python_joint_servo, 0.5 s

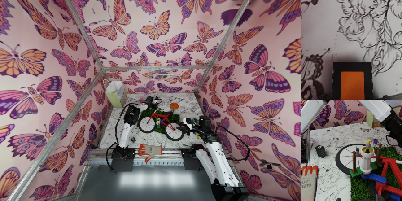R joints 0 35 34 -39 -68 -37, 154 -151 246, 30 92 -25, 95 -31 1, 34. L joints -27 138 98 -8 12 13, 523 5 20, 50 -49 -72, -69 -72 0, 55. Camera -116 49 883, 64 1 -77, 0 -100 -2
right.servo_j([0.007, 0.605, 0.599, -0.679, -1.179, -0.642])
right.gripper.move(0.034)
left.servo_j([-0.468, 2.405, 1.705, -0.136, 0.217, 0.226])
left.gripper.move(0.055)

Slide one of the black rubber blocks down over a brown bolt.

right.gripper.move(0.033)
left.servo_j([-0.473, 2.437, 1.748, -0.132, 0.210, 0.219])
